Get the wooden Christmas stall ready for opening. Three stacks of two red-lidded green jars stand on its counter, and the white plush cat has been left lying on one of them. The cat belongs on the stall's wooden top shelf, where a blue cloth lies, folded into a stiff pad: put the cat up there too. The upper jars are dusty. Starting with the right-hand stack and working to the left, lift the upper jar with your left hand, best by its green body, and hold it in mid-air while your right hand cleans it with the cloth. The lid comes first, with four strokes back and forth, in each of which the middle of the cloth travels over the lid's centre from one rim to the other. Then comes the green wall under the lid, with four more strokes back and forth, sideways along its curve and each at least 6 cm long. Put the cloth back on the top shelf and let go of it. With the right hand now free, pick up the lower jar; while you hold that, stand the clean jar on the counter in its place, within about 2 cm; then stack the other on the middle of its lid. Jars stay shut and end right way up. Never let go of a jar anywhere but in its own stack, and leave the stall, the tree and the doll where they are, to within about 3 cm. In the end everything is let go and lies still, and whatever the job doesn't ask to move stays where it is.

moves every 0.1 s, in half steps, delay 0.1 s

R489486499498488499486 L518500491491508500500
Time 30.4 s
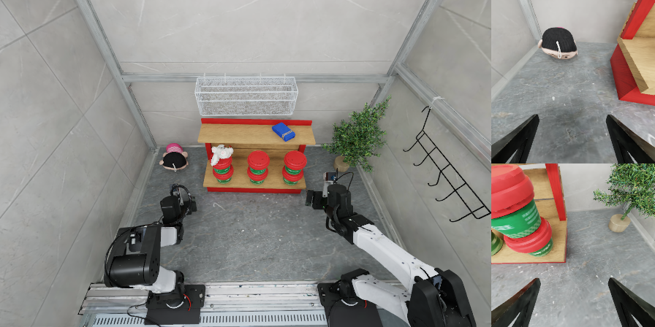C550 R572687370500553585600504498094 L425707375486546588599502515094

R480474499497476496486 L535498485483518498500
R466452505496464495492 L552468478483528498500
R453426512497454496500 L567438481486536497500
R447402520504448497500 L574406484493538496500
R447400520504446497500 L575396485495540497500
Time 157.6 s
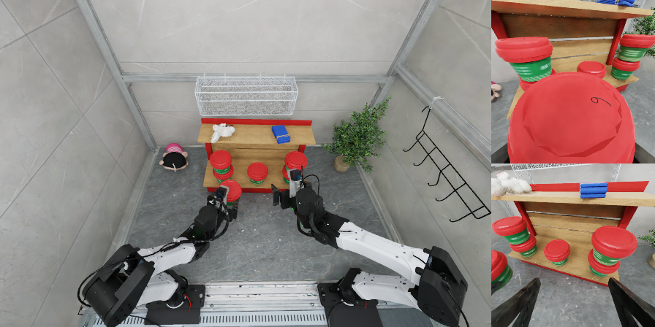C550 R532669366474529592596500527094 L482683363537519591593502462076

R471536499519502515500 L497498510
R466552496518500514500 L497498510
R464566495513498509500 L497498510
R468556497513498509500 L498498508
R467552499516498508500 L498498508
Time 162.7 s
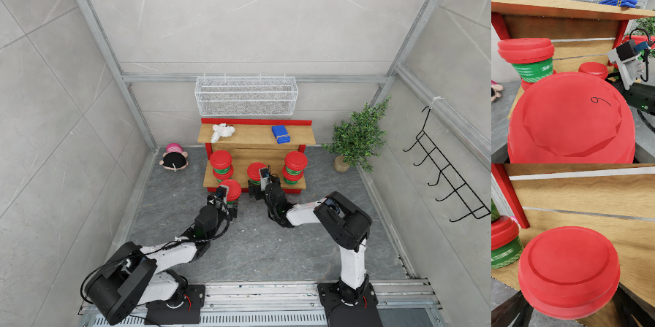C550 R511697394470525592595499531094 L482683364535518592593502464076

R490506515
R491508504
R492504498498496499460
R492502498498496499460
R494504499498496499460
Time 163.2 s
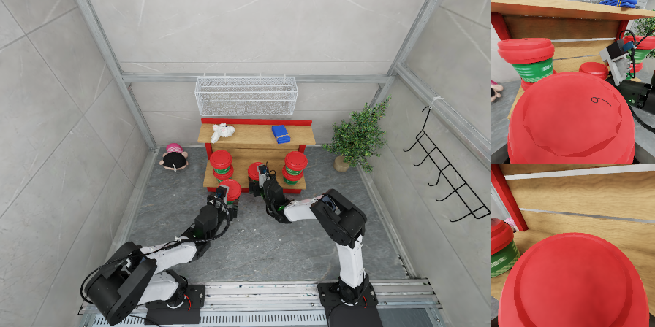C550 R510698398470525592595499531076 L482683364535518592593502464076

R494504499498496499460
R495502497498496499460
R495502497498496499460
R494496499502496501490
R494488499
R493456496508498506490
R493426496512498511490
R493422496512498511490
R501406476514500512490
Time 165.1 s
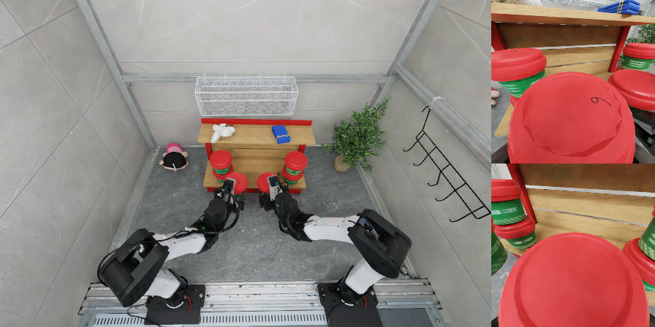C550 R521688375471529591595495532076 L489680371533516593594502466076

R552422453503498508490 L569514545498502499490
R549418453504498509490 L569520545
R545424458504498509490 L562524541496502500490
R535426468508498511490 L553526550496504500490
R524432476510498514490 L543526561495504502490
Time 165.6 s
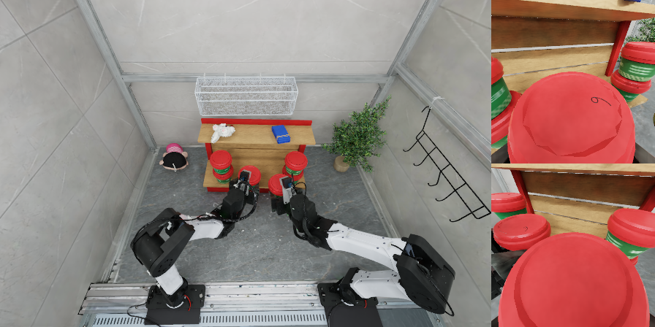C550 R531677365471532590595494532076 L504681382534516593594502465076

R513444484510498514490 L530528554495504502490
R506450489512498515490 L527536552494504503490
R501454494512498515490 L521540547494504503490
R499456497512498515490 L522540548495504504490
R497454496514498516490 L518544539496504503490
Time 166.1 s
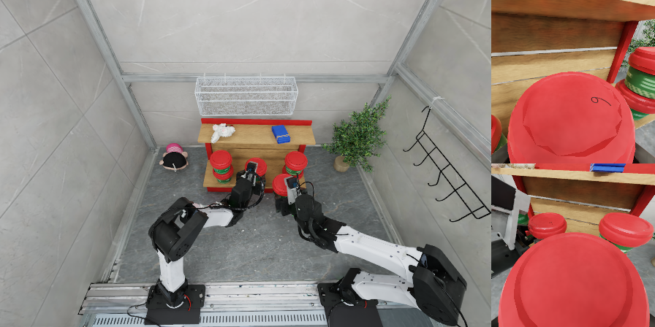C550 R533676364472533590595494532076 L509681392534515593594501466076

R497452496514498516490 L515546528
R497450496514498516490 L512546520497504501490
R496450498514498516490 L510534512
R496450498514498516490 L507526508
R496448498516498517490 L504520505501504498490
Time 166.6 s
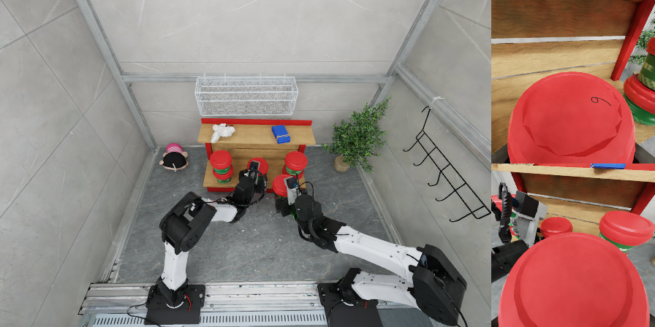C550 R533676364472534590594493532076 L511687396534518593594502466076

R496448498516498517490 L505524503500502500490
R496446498516498517490 L504530502
R496446498516498517490 L504536500496502503490
R496448498516498517490 L504532500
R496448498516498517490 L504526500
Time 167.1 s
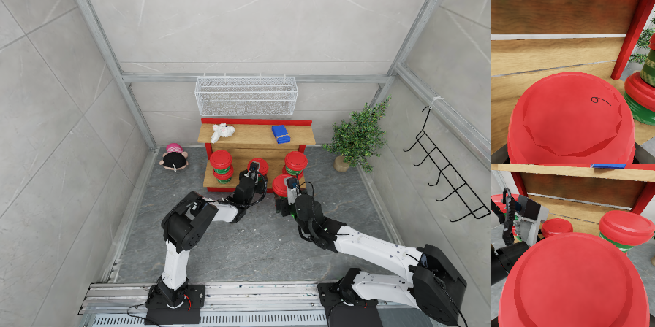C550 R533676364472534590594493532076 L511688397534518593594502466076

R496448498515498519490 L504524500
R496446498515498519490 L505524498
R496448498516498517490 L505524498
R496448498516498517490 L504524500
R496448498516498517490 L504522500
R496446498516498517490 L504522500
R496448498516498517490 L505524498
R496450500516498517490 L505524498
R496454500514498516490 L505522498
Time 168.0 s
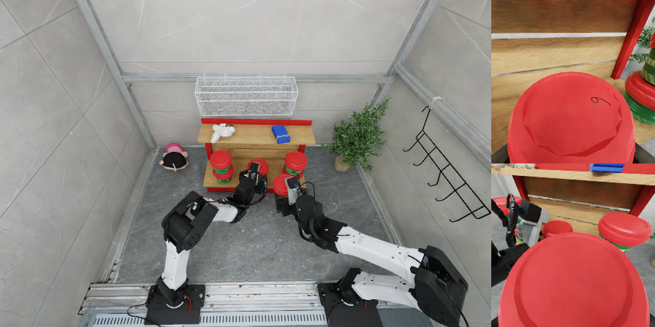C550 R533675363471533590594494532076 L511689397534518592594502466076

R495456502514498516490 L504524500
R495454502514498516490 L504524500
R495454502514498516490 L504522500
R495454502514498516490 L504522500
R495454502514498516490 L505524498
R495454502514498516490 L505522498
R496456503512498515490 L504522500
R496462503511500513490 L504524500
R496464503511500513490 L504524500
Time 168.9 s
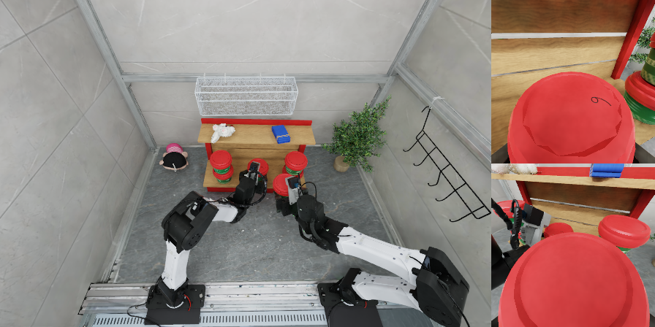C550 R533674363470531590594495533076 L511689397534518592594502466076

R495466502511500513490 L505524498
R496464503511500513490 L505524498
R496466503511500513490 L504522500
R496466503510500512490 L504522500
R497466501510500512490 L504524500
R496466500510500512490 L504530497
R496466500510500512490 L503536495497506501490
R496466503510500512490 L504550493497506501490
R498466504510500512490 L504562488496506503490
R496466503510500512490 L498580486491506504490
R496466500510500512490 L496592482486506509490
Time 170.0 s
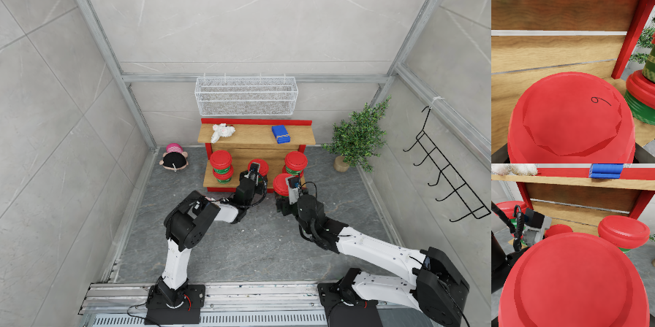C550 R533674363470531590594495533076 L512692397534517593594501465076

R496466500510500512490 L494598481483506511490
R496466503510500512490 L491598479481506515490
R498466504510500512490 L491598477478506516519
R496466503510500512490 L490600477477506517519
R496466500510500512490 L490598477477506517517
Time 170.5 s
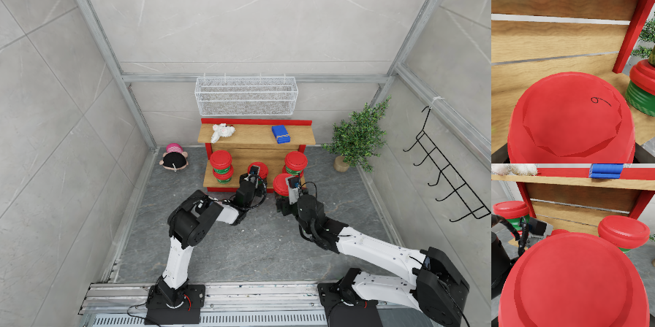C550 R533674363470531590594495533076 L512694397534518592594501465093

R497466501510500512490 L488598476477506517500
R496466503510500512490 L488582462481504515500
R496466503510500512490 L487566448484502514500
R496466500510500512490 L474558424485502512500
R497466501510500512490 L466538410486500509500
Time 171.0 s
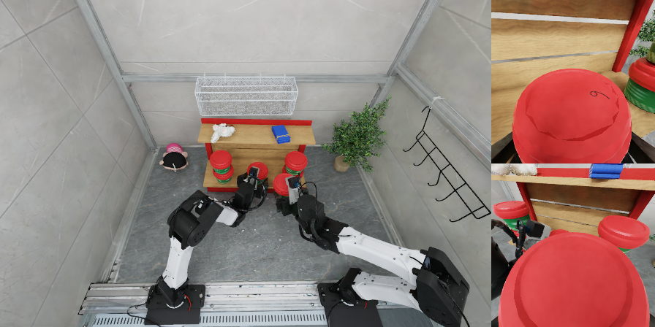C550 R533674363470531590594495533076 L510696393535518592593502465094

R496466503510500512490 L467534420487500507500
R485458512513500514490 L458534424486502509500
R473450522514500516490 L450544422483504511500
R469448525516500517490 L449556424481506515500
R453440539518500518490 L441552431478508516500
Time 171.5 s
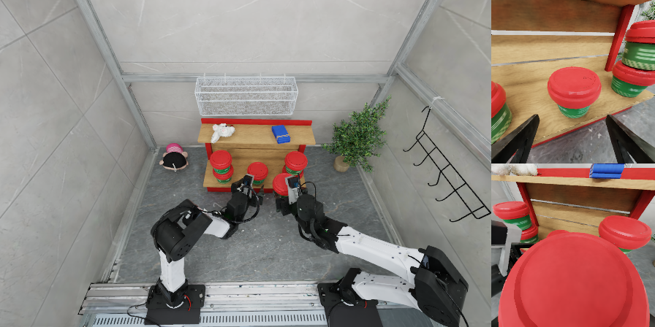C550 R532675365470531590594495533076 L503689380535515592593501464094

R438426549520500522490 L433552438477512517500
R433420551521500525490 L430556443475512518500
R431422554519500524490 L423560449474512520500
R435428556518500521490 L423568449471512521500
R435432561517500520490 L423576444468512522500
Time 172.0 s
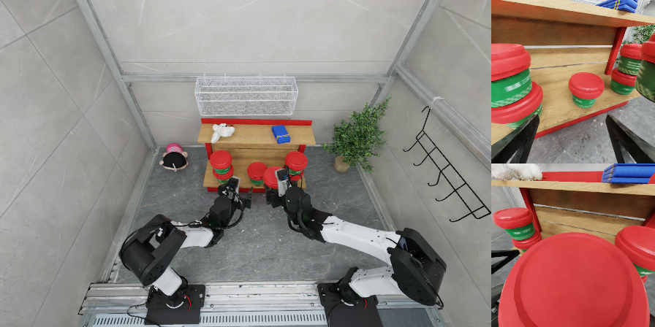C550 R523673372469529591594496534076 L492682374537512592593499463094

R443442565516498517490 L423574444467514521500
R451446567514498516490 L428572444465516520500
R457450565515498515490 L432578444465516520500
R463452566513498514490 L436578446467514516500
R465454563513498514490 L441578449468512515500
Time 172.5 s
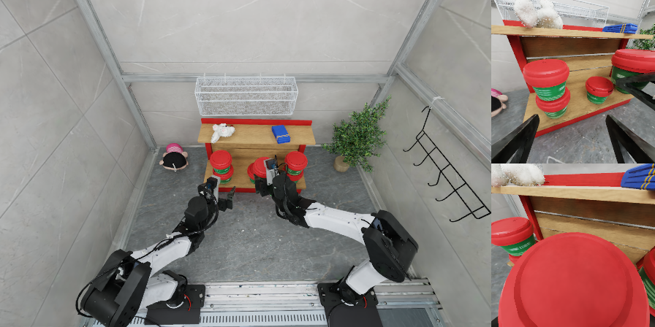C550 R514672384468527591594498534076 L475673369537511592593500463094

R467456559514498512490 L443574454468510513500
R472456544514498512490 L463580463468512510500
R479464536512498511490 L474582473470508509500
R482468531512498511490 L483586480470506509500
R482468531513498509490 L481578485473502508500
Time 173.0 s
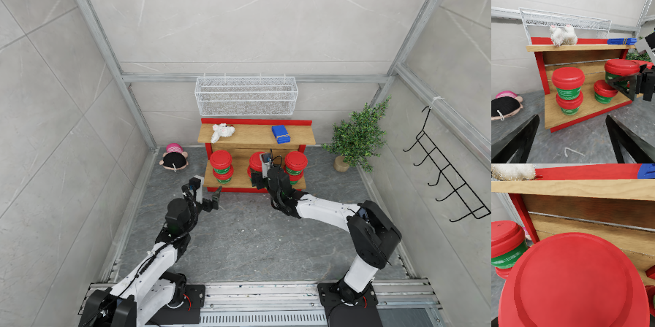C550 R511675392469528591594498533076 L463667365536508593593501464094

R482466531515498510490 L481572488476500508500
R483462525515498510490 L486574488476500508500
R484460521514498512490 L496580491474502507500
R486460518512498511490 L501584489472504506500
R487462516513500509490 L503586490472504506500
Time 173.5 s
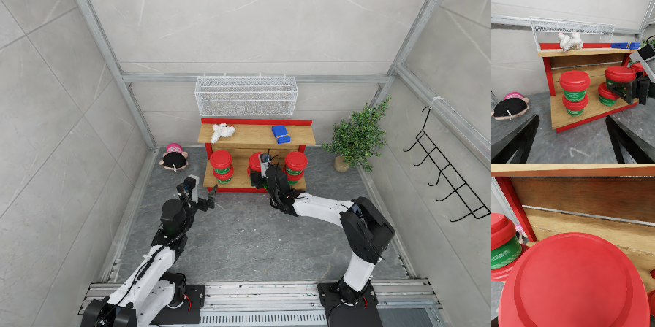C550 R511678394469530590594497533076 L459664365533505594594502466094

R488466514511500508490 L503586490472504506500
R488470514510500507490 L502586492472504506500
R489474512510500507490 L502586492472504506500
R489474512510500507490 L502586492472504506500
R489474512510500507490 L502586492472504506500
R489474512508500506490 L503586490472504506500
R489474512508500506490 L504580493472504506500
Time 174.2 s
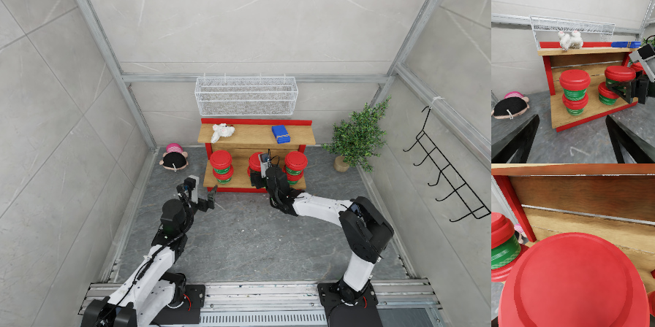C550 R511678395469530590594497533076 L459666365534507594594502466094

R492474511508500506490 L504562493478504504500
R493474510508500506490 L503544495485504503500
R493474510508500506490 L502538496487502504500
R493474510508500506490 L502536496487502504500
R493474510508500506490 L502538496487502502500
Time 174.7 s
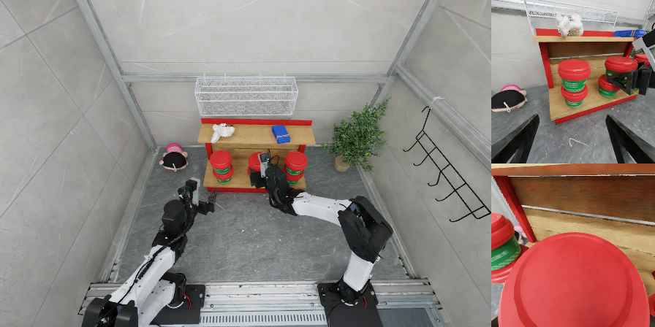C550 R511678395469529591594498533076 L459670364534512593594501465094

R494476508508500506490 L502536496487502502500
R495476504506500505490 L502534496487502502500
R498480504505500503490 L502534496487502502500
R499486502 L502534496487502502500
R499488502 L502532496489502503500
